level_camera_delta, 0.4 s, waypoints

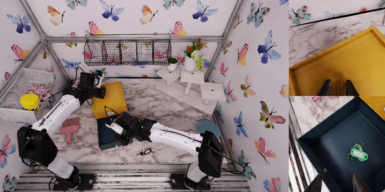R -133 716 307, -57 79 23, 40 3 91, 45. L -252 657 565, 17 69 70, 97 1 -25, 21. Camera 893, 0 78 62, 100 0 0

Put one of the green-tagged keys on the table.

R490497536499437476501 L496527487489500502499
